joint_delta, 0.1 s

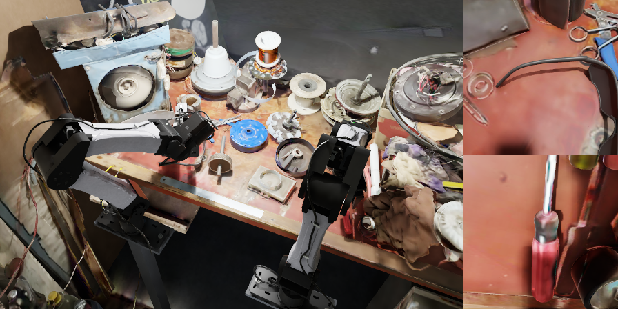R joints -1 98 66 -62 16 -23, 277 -277 70, -9 -25 -96, 40 -90 20, 41. L joints -30 62 32 -33 -40 -45, 256 217 109, 62 40 -67, 47 -88 -10, 56. Camera -400 -253 999, 58 27 -77, 43 -90 0

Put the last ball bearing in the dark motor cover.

R500500500500500500501 L546416460492479485501
